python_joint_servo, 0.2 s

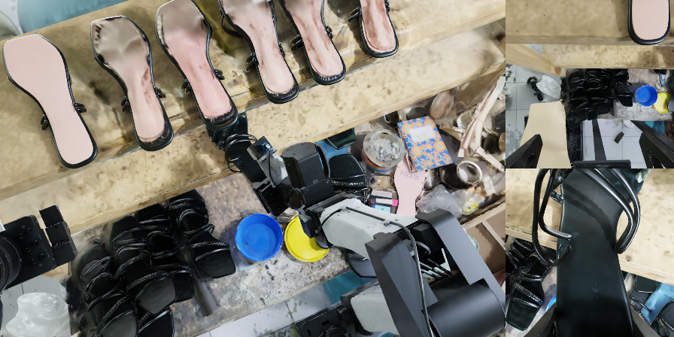R joints 0 84 22 14 -11 -12, 322 -147 271, 66 19 -73, 28 -96 -1, 59. L joints 12 78 97 -84 5 11, 275 223 548, 42 0 -91, -1 -100 0, 95. Camera 60 4 1056, 35 -16 -92, -41 -91 0
right.servo_j([0.004, 1.473, 0.385, 0.248, -0.193, -0.206])
right.gripper.move(0.059)
left.servo_j([0.210, 1.359, 1.686, -1.473, 0.089, 0.197])
left.gripper.move(0.095)

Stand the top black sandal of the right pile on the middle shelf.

right.servo_j([0.156, 1.590, 0.492, 0.359, 0.012, -0.037])
right.gripper.move(0.018)
